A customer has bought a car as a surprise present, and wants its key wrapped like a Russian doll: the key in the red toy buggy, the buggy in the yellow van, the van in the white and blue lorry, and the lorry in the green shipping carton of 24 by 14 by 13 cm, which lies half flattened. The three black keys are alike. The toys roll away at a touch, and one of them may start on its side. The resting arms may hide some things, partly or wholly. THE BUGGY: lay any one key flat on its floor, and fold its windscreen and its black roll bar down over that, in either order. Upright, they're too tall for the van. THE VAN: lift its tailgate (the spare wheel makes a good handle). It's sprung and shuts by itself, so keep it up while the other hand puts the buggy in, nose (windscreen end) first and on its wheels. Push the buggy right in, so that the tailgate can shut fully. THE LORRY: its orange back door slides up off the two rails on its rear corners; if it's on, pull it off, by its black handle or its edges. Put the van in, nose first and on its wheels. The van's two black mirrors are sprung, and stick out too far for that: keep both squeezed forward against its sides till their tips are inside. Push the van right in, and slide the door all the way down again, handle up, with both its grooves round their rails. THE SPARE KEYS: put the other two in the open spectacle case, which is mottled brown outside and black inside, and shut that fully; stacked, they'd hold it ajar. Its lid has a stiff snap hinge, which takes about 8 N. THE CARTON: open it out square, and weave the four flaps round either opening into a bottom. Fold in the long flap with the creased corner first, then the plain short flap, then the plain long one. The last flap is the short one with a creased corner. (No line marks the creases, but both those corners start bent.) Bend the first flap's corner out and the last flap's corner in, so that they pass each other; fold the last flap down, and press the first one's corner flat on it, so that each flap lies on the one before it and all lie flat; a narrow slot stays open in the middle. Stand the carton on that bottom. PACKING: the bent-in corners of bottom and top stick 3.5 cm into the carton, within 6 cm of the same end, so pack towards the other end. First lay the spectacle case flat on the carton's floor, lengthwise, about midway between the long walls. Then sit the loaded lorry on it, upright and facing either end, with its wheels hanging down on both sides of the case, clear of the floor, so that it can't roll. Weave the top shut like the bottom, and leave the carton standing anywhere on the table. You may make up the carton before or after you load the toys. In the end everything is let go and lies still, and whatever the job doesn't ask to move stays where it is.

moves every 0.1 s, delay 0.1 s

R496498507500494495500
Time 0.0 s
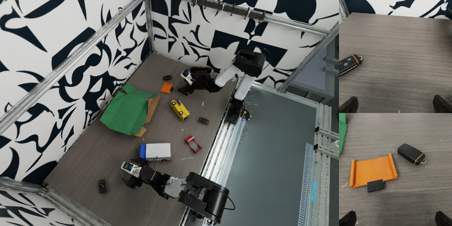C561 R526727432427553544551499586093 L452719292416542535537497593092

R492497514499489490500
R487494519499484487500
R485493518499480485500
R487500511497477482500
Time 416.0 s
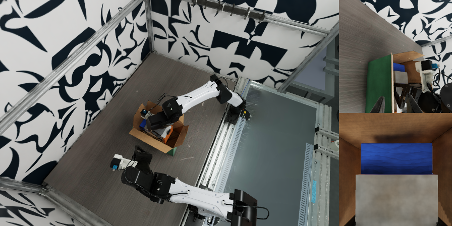C561 R486714347464591523548497588074 L469680305464542583534423554029

R501495499
R501498500
hold
hold
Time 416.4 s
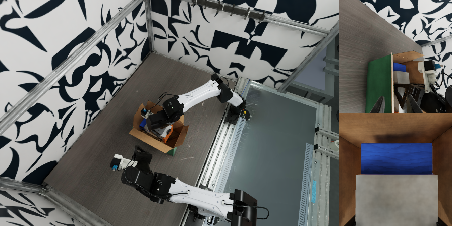C561 R486712347463590522548498588074 L469680305464542583534423554029

R501504500500500501490
R500509499
R499511499501499502490
R496510498501499503490
R495508497500499504490
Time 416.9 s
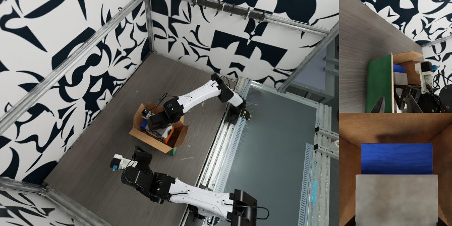C561 R487716347464591522548498588074 L469680305464542583534423554029

R495505497501499504490
R495505498501499504490
R495507498502499503490
R495508499502499503490
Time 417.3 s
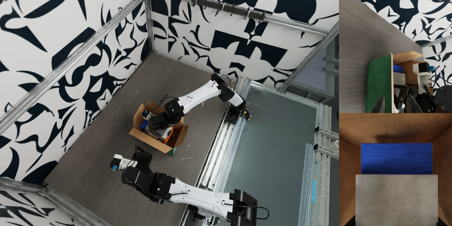C561 R487717347462590521548500588074 L469680305464542583534423554029

R495507498502499502490
R495507499502499502490
R495507499
R495507498
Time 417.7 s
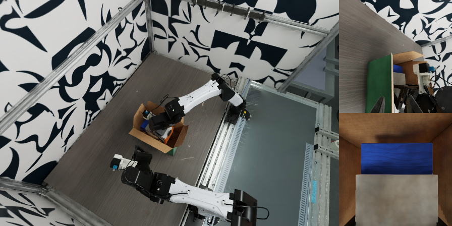C561 R487717347461590521548500587074 L469680305464542583534423554029

R495507498
R495507498
R495507499
R495507499
R495507499
R495507499
R495507499
R495507500
R495507500
R495507500
R495507500
R495507500
R495507500
R495507500
R495507500
R496507500
R496507500
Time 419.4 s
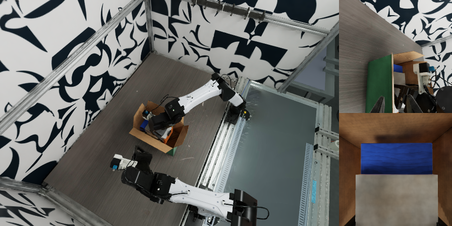C561 R486717347460589521548501588074 L469680305464542583534423554029

R497507501
R497507501
R497507501
R497507500
R497507500502500500514
R497507501502500500511
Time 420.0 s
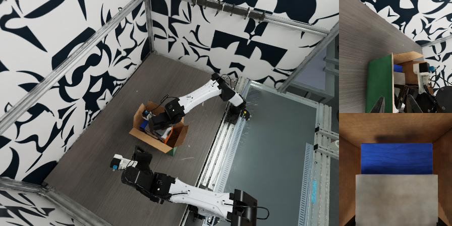C561 R486717347460589521548501588074 L469680305464542583534423554029

R498507501502500500508
R505511501502499496500
R509513501502499493500
R511515501501499492500
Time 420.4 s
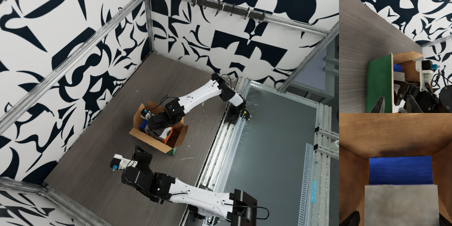C561 R483715347454586522549504587084 L469680305464542583534423554029

R512505502500499490500
R511496503499499488500
R512485502499499488500
R514485500499499487500
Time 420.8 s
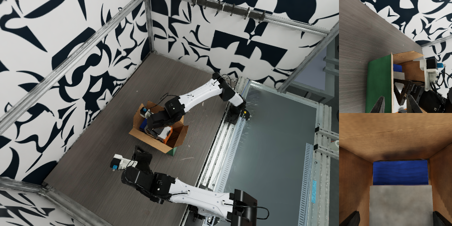C561 R481709347452585522549505587084 L469680305464542583534423554029

R520494500501498485500
R524501499503497482500
R524506499505498484500
R523506499507498486500
